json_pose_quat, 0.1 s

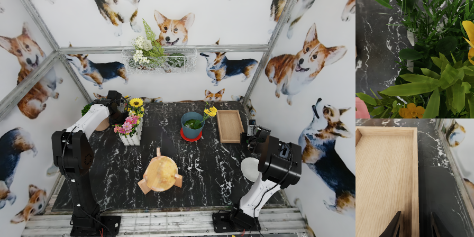R 438 -476 25, 79 -5 -61, -6 -100 2, 40. L 496 262 102, 36 0 -93, 2 -100 1, 40. Camera -60 -50 794, 64 -1 -77, -2 -100 0
{"right": {"position": [0.438, -0.476, 0.025], "rotation": [0.019, 0.896, -0.022, 0.444], "gripper": 0.040}, "left": {"position": [0.496, 0.262, 0.102], "rotation": [0.001, 0.983, 0.010, 0.183], "gripper": 0.040}}

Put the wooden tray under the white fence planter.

{"right": {"position": [0.437, -0.477, 0.025], "rotation": [0.019, 0.897, -0.028, 0.440]}, "left": {"position": [0.496, 0.263, 0.097], "rotation": [0.001, 0.984, 0.010, 0.177]}}
